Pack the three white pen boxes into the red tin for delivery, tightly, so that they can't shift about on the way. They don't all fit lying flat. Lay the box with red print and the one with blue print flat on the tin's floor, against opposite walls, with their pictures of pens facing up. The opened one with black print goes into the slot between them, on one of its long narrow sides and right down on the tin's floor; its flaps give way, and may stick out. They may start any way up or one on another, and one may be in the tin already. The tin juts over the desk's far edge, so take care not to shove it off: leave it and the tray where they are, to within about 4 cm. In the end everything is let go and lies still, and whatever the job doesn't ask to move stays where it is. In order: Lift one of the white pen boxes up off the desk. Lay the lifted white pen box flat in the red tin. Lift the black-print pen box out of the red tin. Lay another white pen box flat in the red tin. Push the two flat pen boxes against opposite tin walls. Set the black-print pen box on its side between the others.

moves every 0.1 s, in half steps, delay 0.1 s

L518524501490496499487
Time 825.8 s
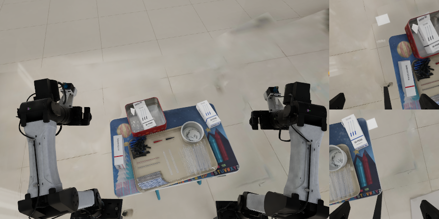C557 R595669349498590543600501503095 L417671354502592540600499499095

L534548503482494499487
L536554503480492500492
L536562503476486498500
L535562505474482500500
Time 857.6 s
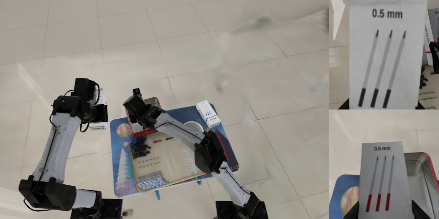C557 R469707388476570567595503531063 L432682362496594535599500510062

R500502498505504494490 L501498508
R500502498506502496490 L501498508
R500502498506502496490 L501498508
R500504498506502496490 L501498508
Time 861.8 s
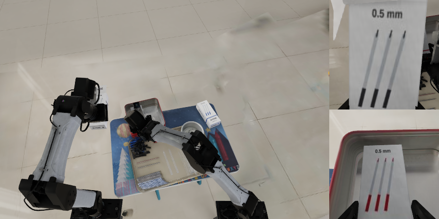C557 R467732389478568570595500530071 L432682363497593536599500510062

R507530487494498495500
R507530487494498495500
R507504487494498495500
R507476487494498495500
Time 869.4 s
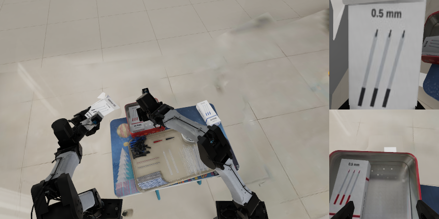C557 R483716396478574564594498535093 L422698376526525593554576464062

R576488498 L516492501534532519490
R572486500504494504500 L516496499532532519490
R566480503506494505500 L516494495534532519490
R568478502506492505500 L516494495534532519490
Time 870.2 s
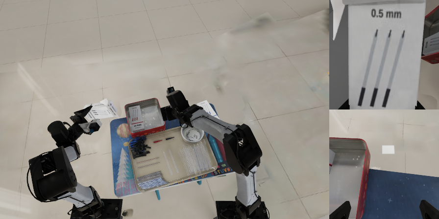C557 R513714395478574563593498536093 L421701379545509589535590473062

R572486500504490504500 L512486495515514509490
R572488498504490504500 L513488491511508507490
R572488498504490504500 L511490493506506504490
R572490498504490504500 L509492493504504502490
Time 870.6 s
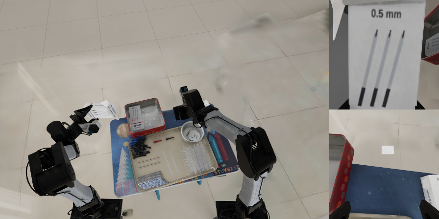C557 R528713395477574563593498536093 L421700379548506587531592477062

R570490498504490504500 L509494493504504502490
R572490496504488502500 L509496493
R572492496504488502500 L509496493
R570492494502488502500 L507498493
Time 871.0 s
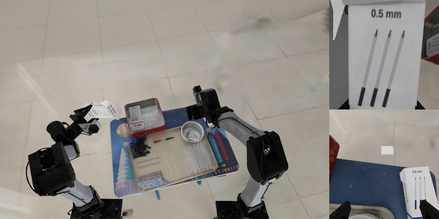C557 R543712395476574563593498537093 L421699379548505587531593478062

R568498496502488502500 L509498493
R560504499502488502500 L509500493
R552510498500488502500 L507500493
R538510497500488502500 L509500493
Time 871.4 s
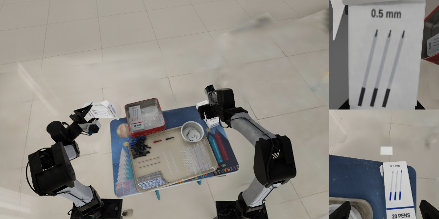C557 R556711395475573563593498538093 L421699379548505587530593478062

R518506497502488502500 L509500493
R506514498502490502500 L507500493
R500518500502490504500 L507500493
R502520504502492504500 L507500493
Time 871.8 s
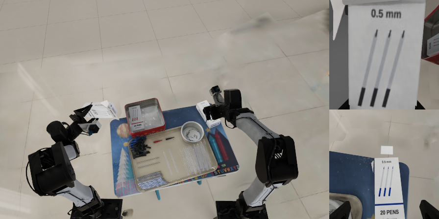C557 R560713395474573563591498541093 L421699379548505587530593478062

R502522506502494504500 L507500493
R500526506 L507500493
R500532504 L507500493
R500538504 L506502496
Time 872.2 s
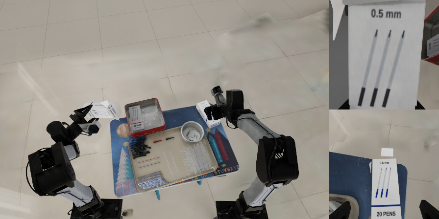C557 R562713396472571565591498541093 L421699378549505587530593478062

R502542504494496502500 L506502496
R498540502494496500500 L504504496
R496534500494496500500 L504504496
R494528498 L504504496
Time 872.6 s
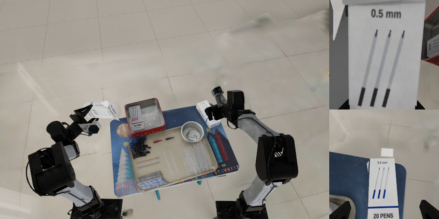C557 R563715397472571564591498542093 L422699378550504587530593478062

R494526498 L504504496
R494528498 L504504496
R494528498 L504504496
R494528498 L504504496
R494528498 L504502498
R494528498494498502500
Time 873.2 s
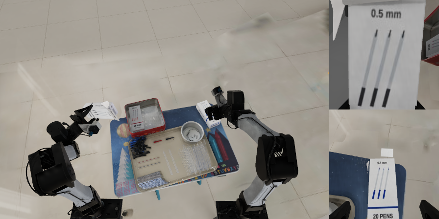C557 R563715397472571564591498542093 L422699378550505587530593478062

R494524496
R496516496
R496508498
R496508498
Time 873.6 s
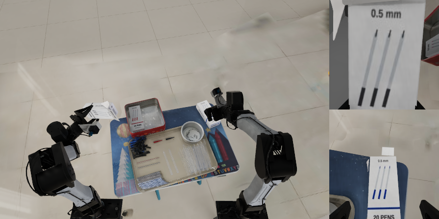C557 R562717397472572563591498542093 L422699378550505587530593478062

R498508498
R498508498
R498508498
R498508498
R498508498
R498508498
R498508498
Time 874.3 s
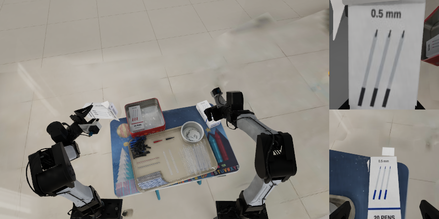C557 R562717397471572563590499543093 L422699378550504587530593478062

R498504498
hold
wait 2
R495526510
R491548517
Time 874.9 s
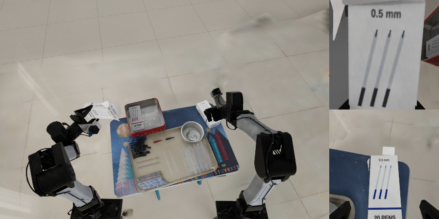C557 R562718397471572563590499543093 L422699378550504587530593478062

R489550517
R491546517
R490528521
R488520523508500499500
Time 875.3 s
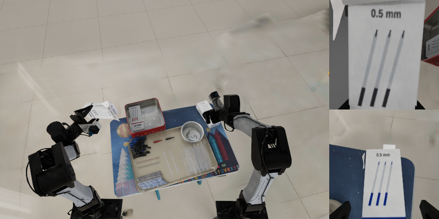C557 R562728399471574561590500543093 L422699378550505587530593478062

R489514517
R491514513
R493512513
R493516511
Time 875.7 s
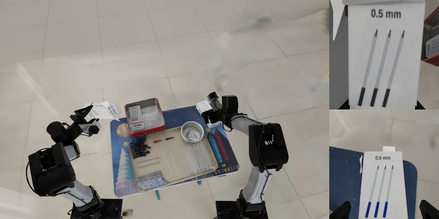C557 R561731401471572562590499543093 L422699378550505587530593478062

R493518509
R493516509
R493516509
R493512509
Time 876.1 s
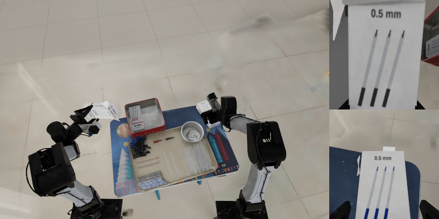C557 R560734402470572562590499544093 L422699378550505587530593478062

R495506506
R496500504
R498498504
R498498504
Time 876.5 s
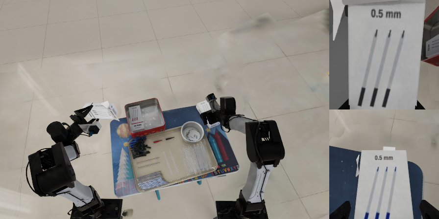C557 R560735403470572562590499544093 L422699378550505587530593478062

R498500504
R498500502
hold
hold
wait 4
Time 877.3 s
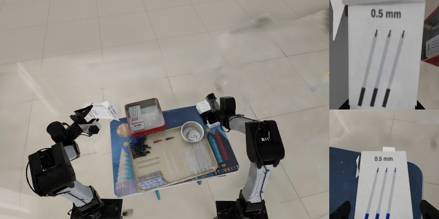C557 R560735403471572563590499543093 L422699378550505587530593478062

hold
hold
hold
hold
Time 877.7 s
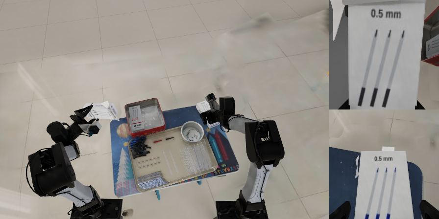C557 R560735403472572563590498543093 L422699378550505587530593478062

hold
R498498502500500500460
R498498502500500500460
R498498502500500500460
R500498502500500500460
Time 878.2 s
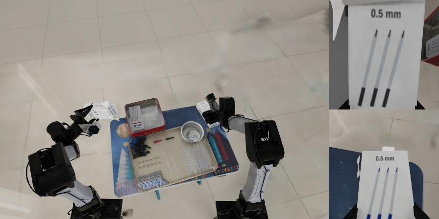C557 R560735403472572563590499543062 L422699378550505587530593478062

R500498502500500500460
R500498502500500500460
R500468502
R500438502
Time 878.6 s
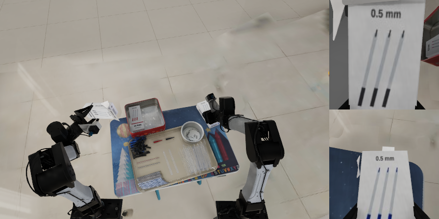C557 R560735403472573563591499543061 L422699378550505587530593478062

R490404501
R480374502
R448354502508502501490
R420348502512504503490
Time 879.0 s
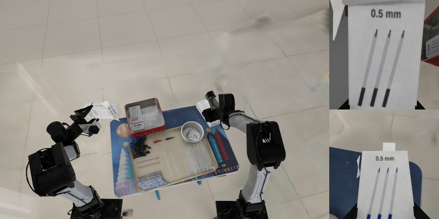C557 R557726402472575560591499542061 L422699378550505587530593478062

R403362496510506503490
R401376490506510504490
R417394497504512502490
R432402504504514502490
